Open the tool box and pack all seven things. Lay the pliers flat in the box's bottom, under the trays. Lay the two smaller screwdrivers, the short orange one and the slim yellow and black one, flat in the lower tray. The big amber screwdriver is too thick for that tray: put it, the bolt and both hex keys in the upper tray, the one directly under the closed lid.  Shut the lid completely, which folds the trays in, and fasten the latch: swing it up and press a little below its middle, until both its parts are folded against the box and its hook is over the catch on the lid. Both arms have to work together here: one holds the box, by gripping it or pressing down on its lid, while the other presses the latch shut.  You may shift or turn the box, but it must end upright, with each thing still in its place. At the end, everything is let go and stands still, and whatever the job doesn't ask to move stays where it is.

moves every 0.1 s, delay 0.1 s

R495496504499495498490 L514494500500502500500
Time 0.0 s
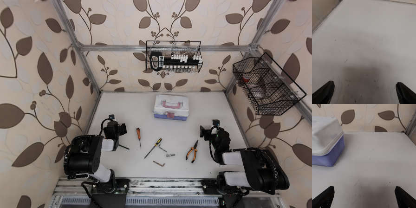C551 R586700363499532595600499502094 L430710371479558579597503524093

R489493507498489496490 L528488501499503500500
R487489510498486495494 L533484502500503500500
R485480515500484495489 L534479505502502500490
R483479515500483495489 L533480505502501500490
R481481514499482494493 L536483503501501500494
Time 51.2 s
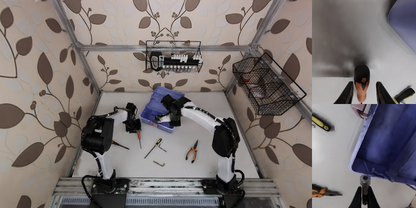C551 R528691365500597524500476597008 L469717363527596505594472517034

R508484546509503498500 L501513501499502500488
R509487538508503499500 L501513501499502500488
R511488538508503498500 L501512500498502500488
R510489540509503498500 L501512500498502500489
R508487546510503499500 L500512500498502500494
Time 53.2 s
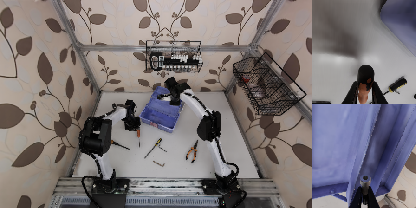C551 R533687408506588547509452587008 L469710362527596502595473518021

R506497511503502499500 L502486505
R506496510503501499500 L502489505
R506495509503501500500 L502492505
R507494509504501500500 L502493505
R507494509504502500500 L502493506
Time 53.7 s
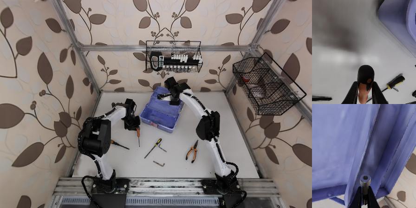C551 R533688409506588547509452587008 L469708362527596502595473518021

R506494509503502500500 L503492506503501499500
R506494509504502500500 L502494505
R506494509504502500500 L502496503
R506495508504502500500 L501497502
R506494508504502500500 L501498502
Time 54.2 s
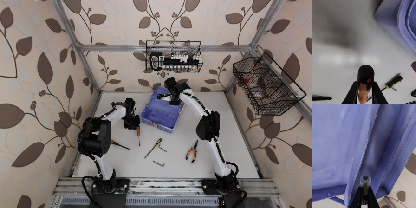C551 R533688409506588547509452587008 L469706363528596503594472517021

R506495508504502500500 L501498502
R506493509504502500500 L502498502
R506493509504502500500 L501498502
R506492509504502500500 L501498502
R506492509504502500500 L501498502
R506492509504502500500 L501498502
R506492509504502500500 L501498502
R506492509504502500500 L501498502
R505494508504501500500 L501498502
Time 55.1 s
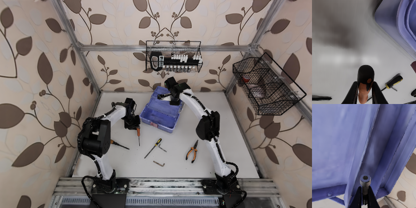C551 R534688409506587548509452587008 L469706363528596503595472517021

R504497506 L501498502
R501498505 L501499502
R499499503
R499499502
R499499502
R499499502
R499499502
R499499502
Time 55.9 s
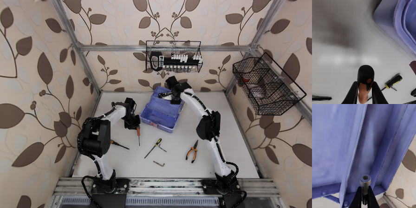C551 R535687410507587549510450586008 L469706363528596503595472517021

hold
hold
hold
hold
hold
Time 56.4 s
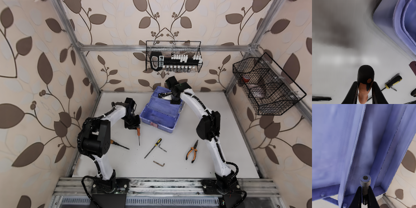C551 R535688411507587550510450586008 L469706363528596504594472516021

R500497500
R500496500
R500496500
R500503500500501501490 L500500500500501501490
R499511500
R500509500500501500514
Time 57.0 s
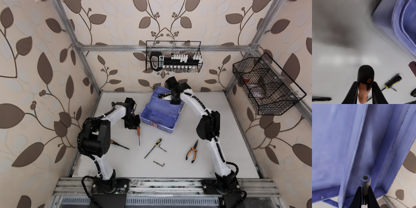C551 R535690411507587549510450586008 L469706364528596504594472516021

R499501501502501501509 L500501498
R498492500502501502507 L500502498
R498494496 L499502498
R497493495 L499502498
R497493495 L499502498
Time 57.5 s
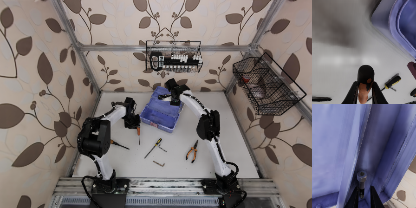C551 R535692412509586550510449585017 L469706364528596505594471516021

R497478495502500503500 L499502498
R497463495505500505500 L499502498
R497454495507500505500 L499502498
R493452482506501507500 L499502498
R490455468503502509500 L498502498
R486472456498502509507 L498502498
R479487452495502509507 L498502498
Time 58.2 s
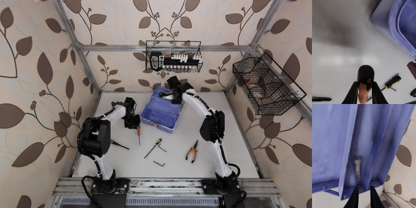C551 R536683408507584553513446583018 L469706364528596505594471516021

R477500451492502509500 L498502498
R481504462493502508500 L498502498
R483503462493503508505 L499502498
R483500460493503509505 L499502498
R481499454492503510500 L499501498
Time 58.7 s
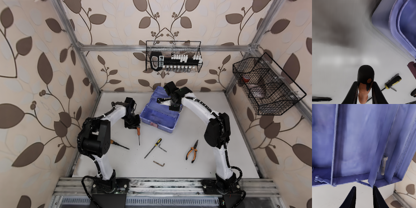C551 R531685393504589546518454587026 L469706364528596505595472516021

R482496461494502509500 L499501499
R482497460494503509500 L505490506500495500490
R483501458493503509500 L511479513500490500490
R482504452492503510500 L516469520501486499490
R483501461494502509500 L514475516500487499490
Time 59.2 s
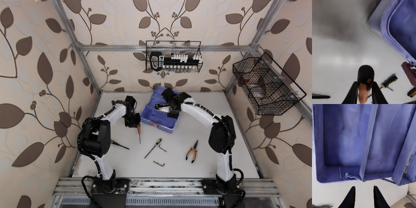C551 R527688378500592538523463590027 L471701367528596507594471518021

R481499461495503510500 L512480513498485500490
R481500460495504511500 L511483512496484501490
R481503454494504511500 L514479517497482500490
R482501461495503510500 L512486515497485500490
R481500462495503510500 L511493514496484501490
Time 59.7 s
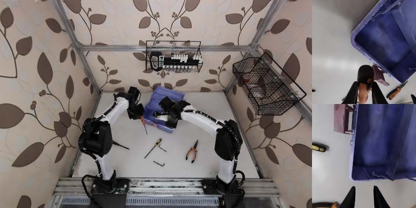C551 R523691363495594532527470591027 L477688374528595517590468531021

R481501461495504510500 L512498515496483501490
R481504454494504510500 L516498519497482501490
R483502462494503509500 L512500516497485500490
R483502462494504510500 L513504518498483500490
R483503461494504510500 L514509521498481500490
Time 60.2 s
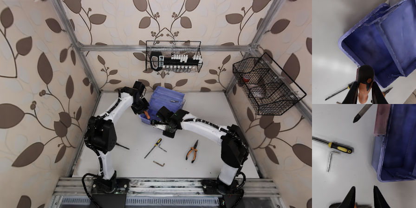C551 R518694349489595528532476592027 L483682380526594521583467544021

R483505455493504510500 L517511525499480500490
R481504452492503510500 L520512528499479500490
R480504453492504511500 L521513530500478500490
R482504457493505510500 L518512529501478500490
R483505455493505510500 L517515528501478500490
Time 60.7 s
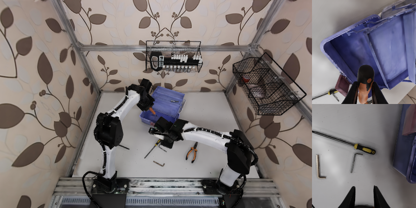C551 R513697334483596523536484592027 L491683389521594527572466560021

R482505455492505510500 L518516529501477500490
R483504457492505510500 L517516529501478500490
R484505461492504509500 L516518527501479500490
R486505466493504508500 L513519523500480500490
R487505470494504508500 L511519521500481501490
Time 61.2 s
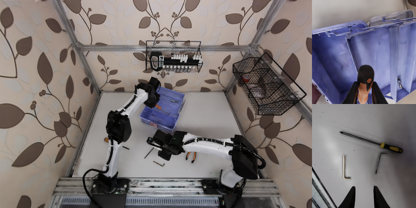C551 R508701319476595519540492591027 L499685399516593534557463573021

R488503474494503507500 L509518518500484501490
R491500481495502506500 L505516511499488501490
R492501487496502505500 L501518506498491502490
R494504489497501504500 L500519505498492502490
R495506489497500503500 L501520506499494502490
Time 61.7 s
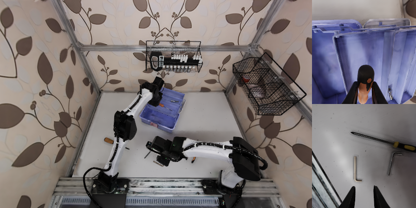C551 R506704313472595517544496590027 L502688404511592537546462580021

R496507489497500503500 L502522506499495502490
R495507491497500503500 L503522506499495501490
R495508491497499502500 L503522506500495501490
R495506491497499502500 L503521507500496501490
R495505491497499501500 L503520506500497501490
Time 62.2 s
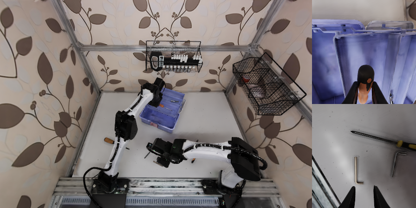C551 R506707313471594518545497589027 L502690404510593537544463582021

R496504490496499501500 L503518506500497501490
R497504490496499500500 L502518505
R497504490496499500500 L502518505
R498504490496499500500 L502518504
R498504490496499500500 L502518504
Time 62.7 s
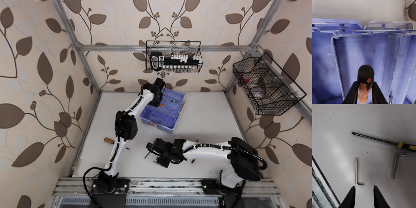C551 R505707313470594518545497589027 L503690405510592537543462582021

R498504490496499500500 L502518504
R498504490496499500500 L502518504
R498504490496499500500 L502518504
R498504492497499500500 L502518504
R499504495 L502518504
R500503497 L502518504
R500503499 L502518504
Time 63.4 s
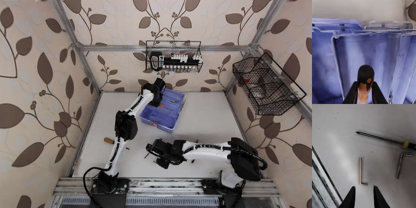C551 R505707311469594515544500590027 L503690405510592537543462582021

R500503499 L501516503
R500503499 L500512503
R501503499 L500511503
R501503499 L500511503
R501503499 L500511502
R500502499 L500511502
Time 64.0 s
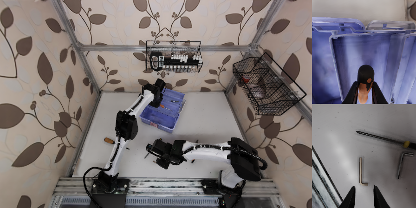C551 R505707311469594515544500590027 L503692405509592537542463582021

L500510502
L501509502
L501508502
L501507502
L501505502
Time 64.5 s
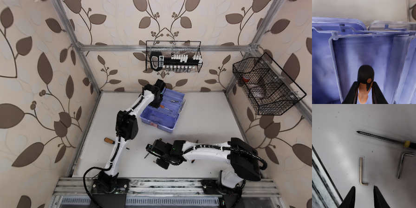C551 R505708310469594515544500590027 L503694405508593537542463583021

L501505502
L501504502
L501504502
L501504502
L501504502
L501504502
L501504502
L501502502
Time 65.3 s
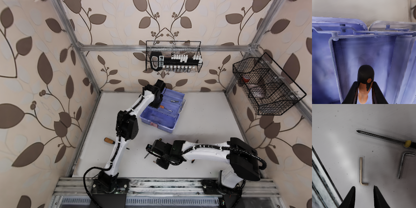C551 R505708310470594515544500590027 L503695405508593536542464583021

hold
L500498501
hold
hold
hold
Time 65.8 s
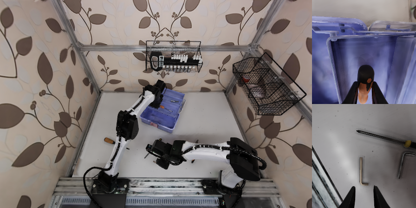C551 R505708310470594515544500590027 L503695406508593537542464583021

hold
R497514499 L500507500500500500505
R494528498 L500516499
R494535498 L500519499
R497534499 L500513499
R496522502 L499510497
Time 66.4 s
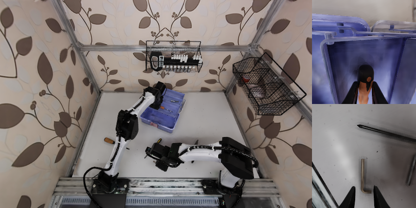C551 R505718309473595513543500590027 L504699407508592538541462583021

R494514503502500504500 L498510496
R494511503501500503500 L498510494497501501514
R496512502 L497510493496501502509
R498510501501500501495 L497494493498501501505
R500508501501500501495 L498474495501501499500
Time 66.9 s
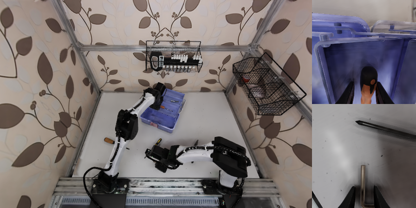C551 R503722309470594514544500590027 L504700407508592539541461583031

R502509500500500500490 L498466495502501499500
R504509501500501499490 L498452495504501498500
R505509500500501498490 L498442495506501497500
R507509500500501498492 L497442494505501497500
R508509500500501497494 L485448484502503500500
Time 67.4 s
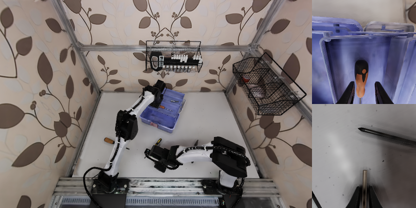C551 R501722310467593514543501590011 L504693407509591541540459582030

R509509500500501497495 L474457475498504504500
R509509500500501497495 L471469472496505505500
R509509501500501497495 L466479470494506507500
R509509501500501496500 L460488469492506509500
R509509501500501496505 L455492466491506510500
